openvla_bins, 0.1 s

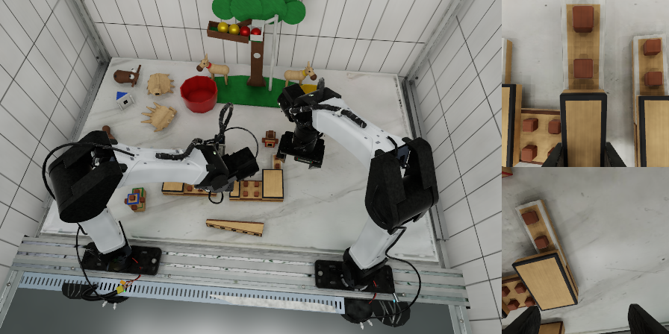R 129 -14 844, -1 47 88, 96 24 -11, 70. L -108 28 877, -17 -1 99, 98 11 17, 31. Camera 847, 1 -48 -88

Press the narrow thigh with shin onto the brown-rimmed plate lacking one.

128 128 128 128 128 128 191 128 130 130 127 128 127 0
